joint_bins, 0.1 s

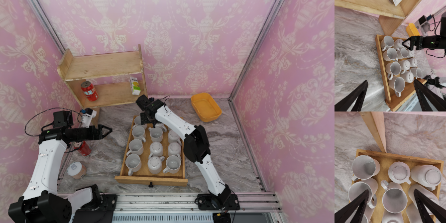R joints 45 131 128 -65 15 36, 409 31 156, 43 6 -90, 10 -99 -2, 93. L joints 15 66 63 -58 42 9, 276 266 247, 53 -54 -65, -25 -83 50, 95. Camera -125 -55 890, 63 0 -77, 0 -100 -1

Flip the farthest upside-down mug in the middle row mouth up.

125 130 128 131 128 127 255 126 128 126 131 129 124 255
